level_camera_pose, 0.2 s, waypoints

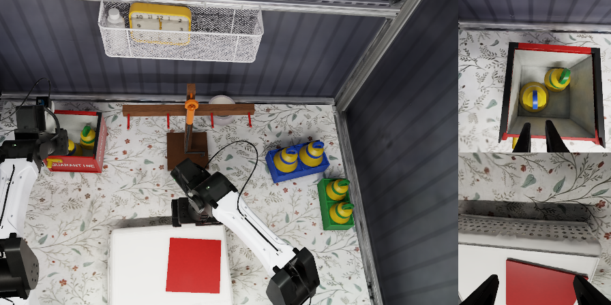R 29 1054 301, -15 99 2, 98 15 11, 80. L -351 1043 508, -3 83 56, 100 -1 8, 17. Camera 1205, 11 90 43, 99 -12 0
R507764325485599502598515511080 L412761377497583556600499508017

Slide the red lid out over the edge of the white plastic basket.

R510764322495600495600506503080
